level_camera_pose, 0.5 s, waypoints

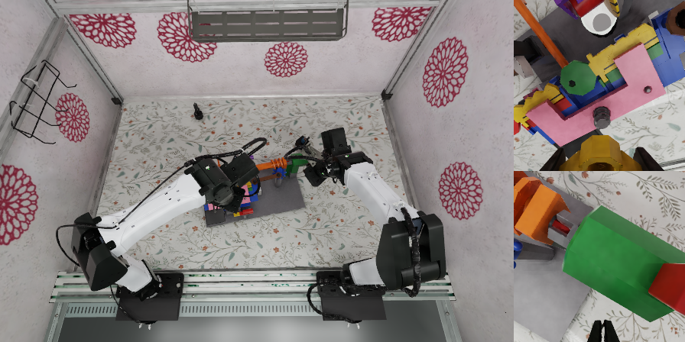R 157 789 384, -31 88 36, 75 0 67, 0. L -100 736 267, -2 98 22, 94 10 -34, 51. Camera 905, -1 90 44, 100 2 0
R539697346469588536575500567000 L475684317498598522594510466051

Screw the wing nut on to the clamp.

R539697346468588536575500567000 L475687317495597523593513465010
